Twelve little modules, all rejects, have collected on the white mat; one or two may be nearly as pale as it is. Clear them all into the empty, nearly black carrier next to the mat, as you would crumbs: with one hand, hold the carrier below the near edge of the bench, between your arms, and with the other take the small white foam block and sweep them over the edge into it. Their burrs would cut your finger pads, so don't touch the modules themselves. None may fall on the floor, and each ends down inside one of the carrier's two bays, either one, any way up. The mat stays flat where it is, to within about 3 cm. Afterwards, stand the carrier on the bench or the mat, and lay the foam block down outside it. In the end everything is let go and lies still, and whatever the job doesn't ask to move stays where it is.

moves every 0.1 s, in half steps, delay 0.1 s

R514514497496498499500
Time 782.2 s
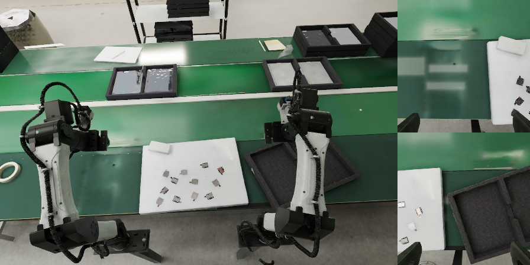C556 R564666357499588547600500503094 L401665351497589545600502503094

R526528495493496499500
R544548491487492498500
R551560492484486498500
R552564496484480498492
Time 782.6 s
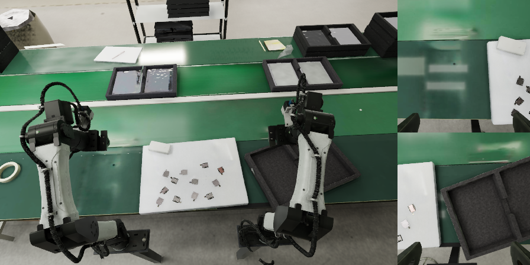C556 R570671355501591542600498501094 L401665351497589545600502503094

R551566498486476500492
R548564498487474498495
R548564498487474498500
R548562498489474500500
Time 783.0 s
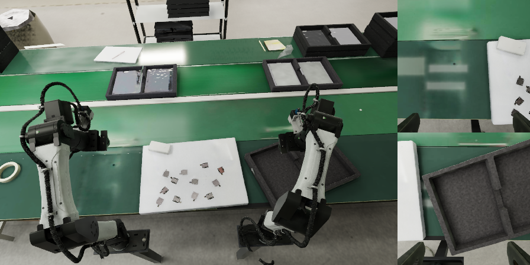C556 R580682353501595532600497506087 L401665351497589545600502503094

R551564498487476501494
R552566496486476500494
R550566496486476500494
R552568493484478498500
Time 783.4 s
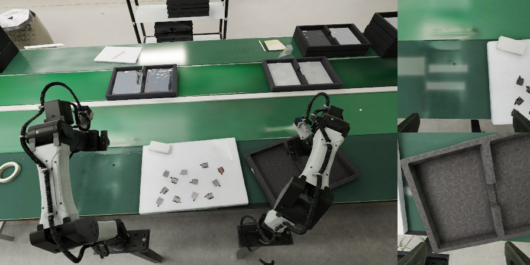C556 R589692352499597524599498514082 L401665351497589545600502503094

R557568489484478498495
R561570488483480497500
R561570485482480496500
R560570484479480496500
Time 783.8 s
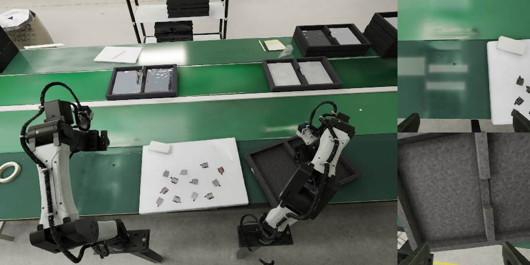C556 R599702351497599516598499521077 L401665351497589545600502503094

R561572482479480496495
R560568481479482496495
R543550483484484496500
R530546485487486498500
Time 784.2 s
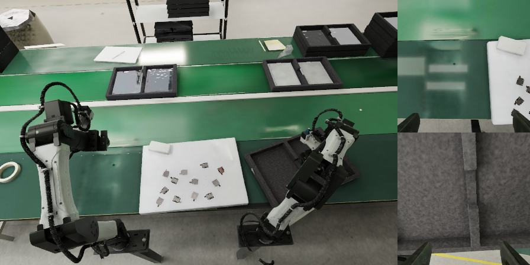C556 R607712350499600509596499527073 L401665351497589545600502503094

R520542486490488498500
R516548485487490501500
R513548485487492501500
R509536486490494501500
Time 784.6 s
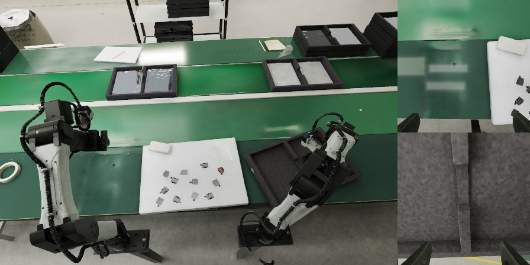C556 R612717349500600506595498532073 L401665351497589545600502503094

R504530484491496503500
R502528484493498504500
R500530486493498504500
R497534486491498506500
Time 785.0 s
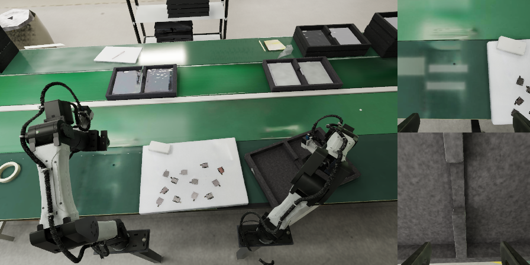C556 R613721349501600505594497533073 L401665351497589545600502503094

R497532486493496504500
R497530486493496504500
R494524486493498504500
R494518486493498504500
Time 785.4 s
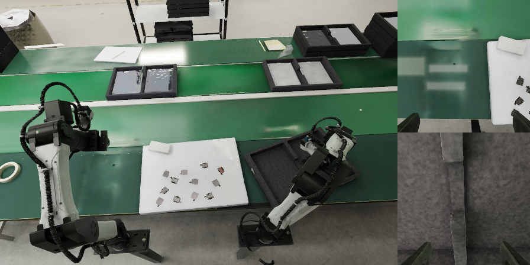C556 R614724349501600505594497534073 L401665351497589545600502503094

R494514486493498504500
R493514484491498506500
R493514484491498506500
R493514484491498506500
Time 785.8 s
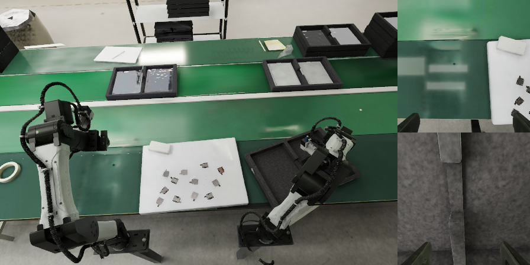C556 R614725349502600505594497534073 L401665351497589545600502503094

R493514484491498506500
R493512484491498506500
R493512484491498506500
R492510486493498504500
R492508486494498506500
R492508486494500506500
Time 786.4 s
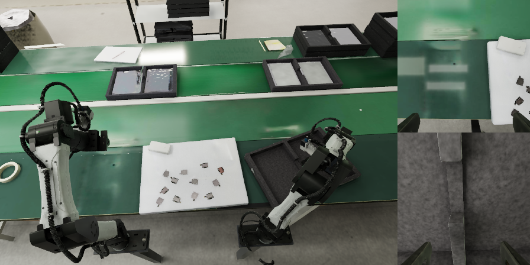C556 R614726349502600504594497534073 L401666351497589545600502503094

R493506487494500506500
R493508487494500506500
R493506487493498504500
R493506487493498504500
R493506487494498506500
R492506489494498506500
R492506489494500506500
R492506489494500506500
R493506487494500506500
R493506487494500506500
R493506487493500504500
R492506489493500504500
R492506489494500506500
R492520489494500506500
R492534489494500506500
R492542489494500506500
R493542490496500504500
R497534494
R499526496
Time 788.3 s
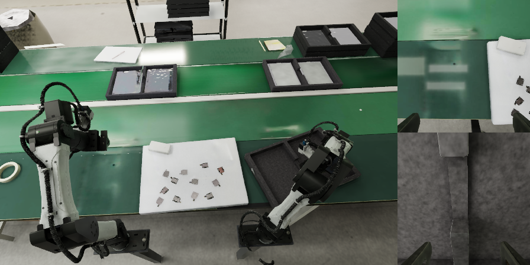C556 R613731348500600502594499534073 L401666351497589545600502503094

R499524496
R497524494
R496526493
R494526491
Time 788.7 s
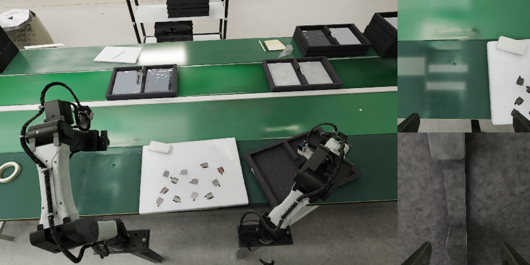C556 R614733348501600503594498534073 L401666351497589545600502503094

R494522491
R494516491
R496510493
R494508491
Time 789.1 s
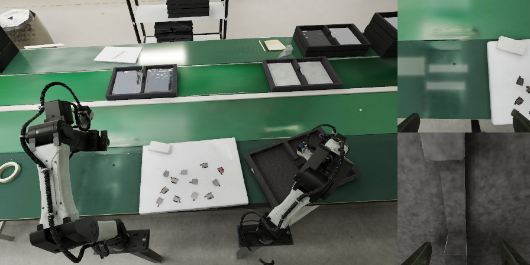C556 R614735348501600503594498534073 L401666351497589545600502503094

R493508490494500503500
R493508490494500503500
R493510490494500503500
R493508490496500504500
R493508490496500504500
R492508489496500504500
R492508489496500504500
R492508489496500504500
R493508490496500504500
R493508490496500504500
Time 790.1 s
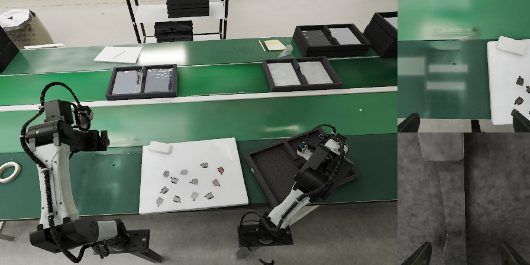C556 R614736348501600503594498534073 L401666351497589545600502503094

R494506491496500504500
R494506491494500503500
R494506491494500503500
R494506491496500504500
R494506491
R494506491
R494506491
R494506491
R494504491
R494504491
R496502493
R494502494
R494502494
R494500494497498503460
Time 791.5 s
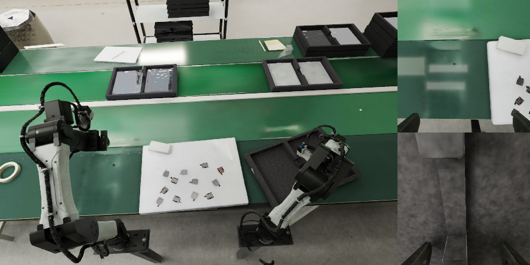C556 R614736348501600503594499534073 L401666351497589545600502503094

R494500494496498501460
R494500494496498501460
R494500494497498503466
R497500497499498501474
